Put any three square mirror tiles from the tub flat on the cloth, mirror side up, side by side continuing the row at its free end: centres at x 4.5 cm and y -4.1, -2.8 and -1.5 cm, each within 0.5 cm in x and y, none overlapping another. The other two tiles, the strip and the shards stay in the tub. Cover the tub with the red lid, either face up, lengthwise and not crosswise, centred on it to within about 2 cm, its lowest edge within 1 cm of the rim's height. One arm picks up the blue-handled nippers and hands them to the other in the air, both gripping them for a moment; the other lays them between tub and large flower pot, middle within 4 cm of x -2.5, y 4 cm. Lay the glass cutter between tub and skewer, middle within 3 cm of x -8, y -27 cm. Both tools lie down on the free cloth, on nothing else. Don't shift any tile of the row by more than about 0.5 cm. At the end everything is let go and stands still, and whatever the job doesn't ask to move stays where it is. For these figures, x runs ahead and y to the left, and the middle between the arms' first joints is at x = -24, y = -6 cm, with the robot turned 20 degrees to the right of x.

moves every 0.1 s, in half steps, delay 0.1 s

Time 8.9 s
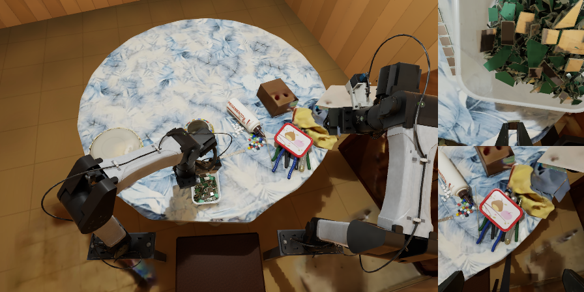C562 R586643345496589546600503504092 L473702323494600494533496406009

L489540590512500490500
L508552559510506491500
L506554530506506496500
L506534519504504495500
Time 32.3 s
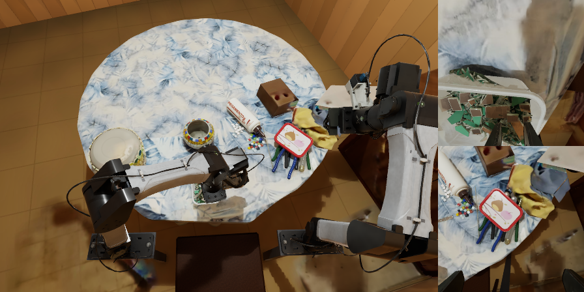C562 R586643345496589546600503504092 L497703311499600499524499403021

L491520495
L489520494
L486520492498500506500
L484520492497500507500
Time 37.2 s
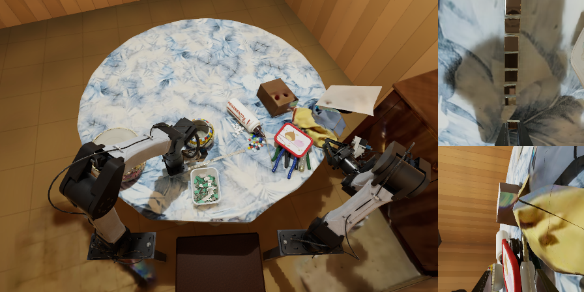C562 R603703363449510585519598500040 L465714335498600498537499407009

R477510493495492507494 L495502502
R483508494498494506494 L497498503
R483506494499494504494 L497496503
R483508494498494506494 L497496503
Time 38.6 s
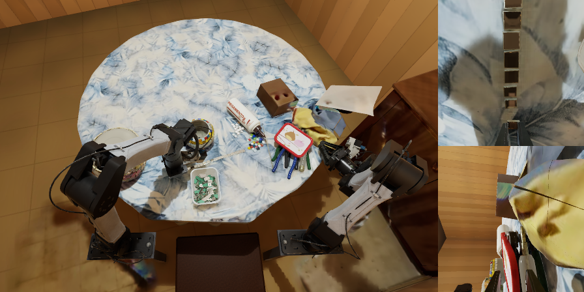C562 R600704362445510583515599498025 L464715335498600498536499407009

R488502504501496498500 L504502506
R487500506 L504506506
R485500507501496498500 L503508503
R485500507500494500500 L502512501
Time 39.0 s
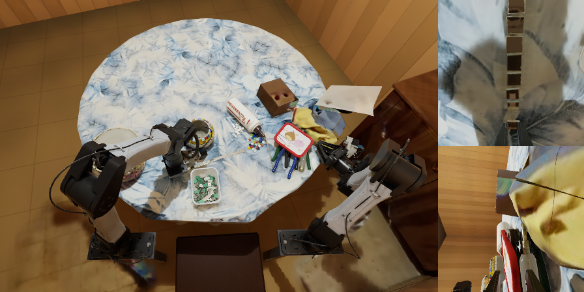C562 R597705363443510582516599499025 L465715336499600499536499407009

R485500507 L499514497
R485500507500494500500 L498516495
R485500507 L498516495
R487498506500496500500 L498514495
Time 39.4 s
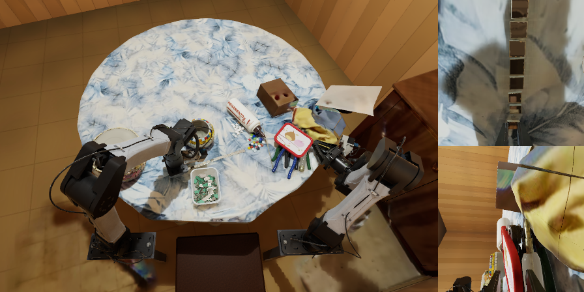C562 R594705363440510579516599500025 L465716337500600500536500407009

R492498505 L498512495
R499498504 L498512495
R503498503 L498512495
R503498503 L498512495
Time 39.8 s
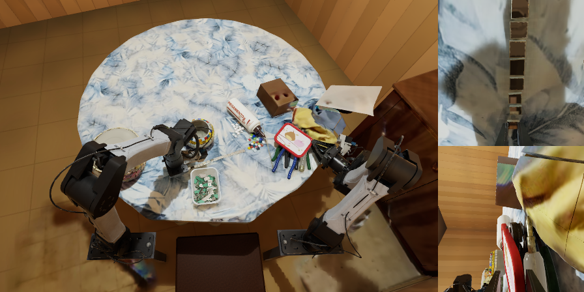C562 R592705363438510578515599500025 L465716337499600500536500407009

R503498503 L499508497
R503498503
R503498503
R503498503
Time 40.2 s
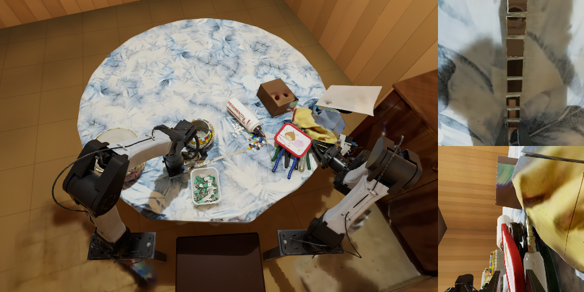C562 R592705363438510578515599500025 L465717336498600498536499407009

R503498503
R503498503
R503498503
R503498503
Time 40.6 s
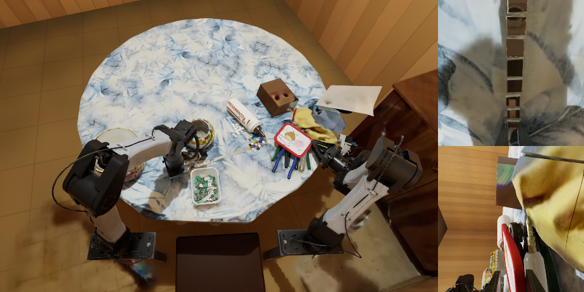C562 R592705363438510578515599500025 L465717336498600498536499407009

R503498503
R503498503501502498495 L500500500500500500514
R503498503501500498495 L500500500500500500509
R503498503501500498490
R503498503501500498490
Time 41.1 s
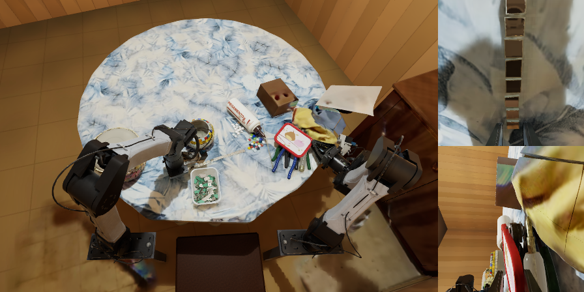C562 R592705363439510578515599499018 L465717336499600498536499407020

R503496503503500497492
R503496503503500497494
R503496503503500497495
R501496503503500497495
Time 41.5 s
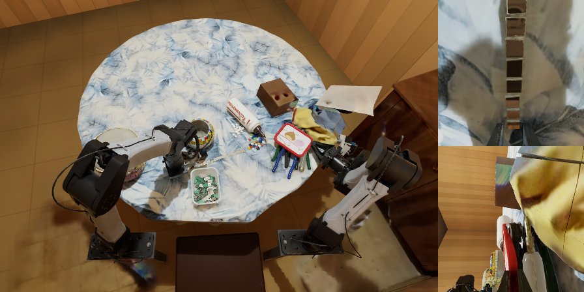C562 R592705364439510578515599499008 L465717336499600498536499407019

R502498501503500499495
R502498501501500498495
R500496500500500500505 L500498500500500500510
R500494500 L500494500500500500510
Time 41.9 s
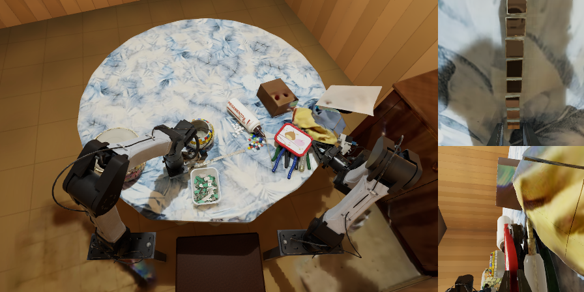C562 R593705364439510578516599500008 L465717336499600498536499407021

R501490498 L500492500500500500506
R500488500 L500490500
R500486500 L500486500
R498486499 L501484503
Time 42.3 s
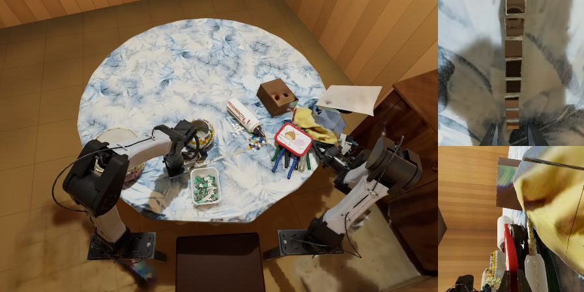C562 R593705364439510578515599500008 L465717336499600498536499407028

R498482499 L503480503
R499482497 L503478503
R496472499 L503464503
R496462499 L504452506
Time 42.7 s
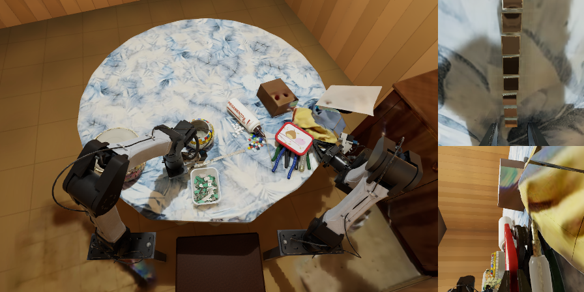C562 R593703364439510578516599499008 L464717335498600496536497407028

R488440498501500496500 L505422508506500496500
R480424497 L510394514511500493500
R459414495504494474500 L510360508516500487533
R444420490500492455500 L509342499519500484533
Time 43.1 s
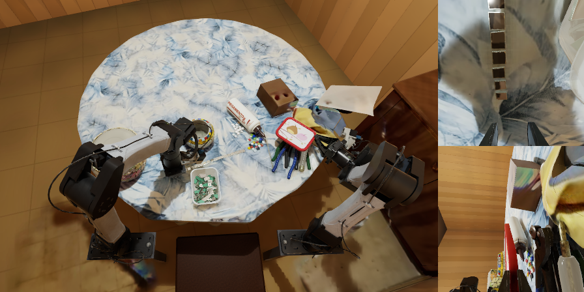C562 R591694364438513578515599496008 L463709332495600492536494407037

R427402494512486423500 L510334474524498466516
R426384504527482401500 L513334456529496451500
R414392502526480392500 L514342435528496444500
R412408496521484393500 L513356426521496444500
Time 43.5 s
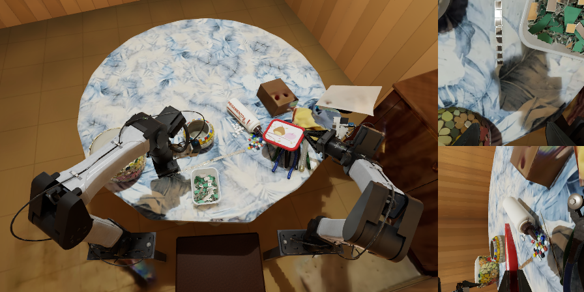C562 R571677360437539567549587495008 L462682326512599507536502407061

R426434493529482402500 L514388430514496452500
R443454493540480412500 L514408441509496459500
R448472491541476419500 L513430456506496468500
R438478483542472422500 L511444466504498474500
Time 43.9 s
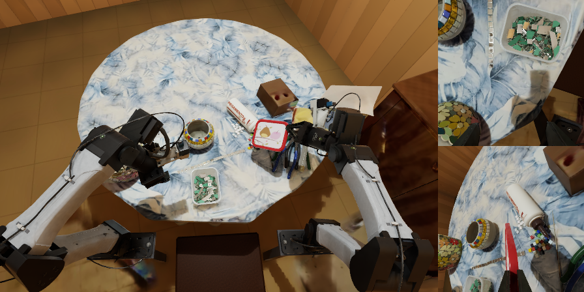C562 R556668356446554565579559516008 L462669318528595513538502407061

R431474480544468425500 L512456479503498480500
R427472477545468425500 L509464486502500484500
R428476475545468425500 L508468490502500488500
R431478474547468426500 L508468490502500488500
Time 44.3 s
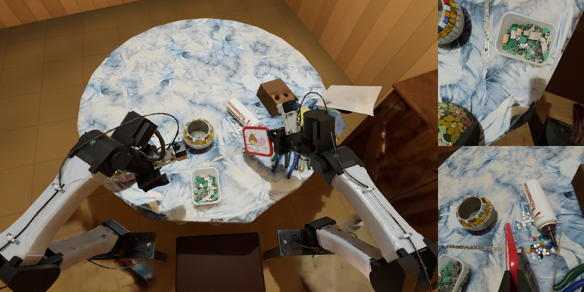C562 R536665349451560563585516551008 L463667315533593513538500408061

R435484473547470428500 L507468492504500489500
R437490474547470428500 L507470492504500489500
R439504470547474428500 L507474494504500491500
R440510467548478429500 L504484495502500494500
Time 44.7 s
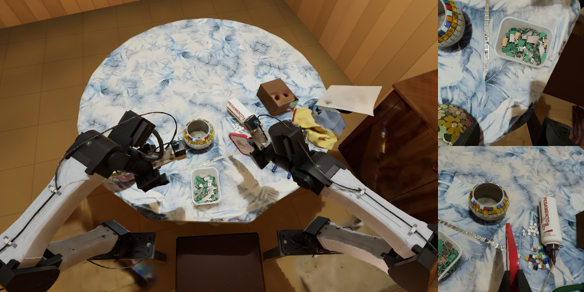C562 R521664340456561566567473569008 L463664315536592515538500408061

R436514461553488434500 L503494497
R433514457561496440500
R437522453564502445500
R449534449564506445500
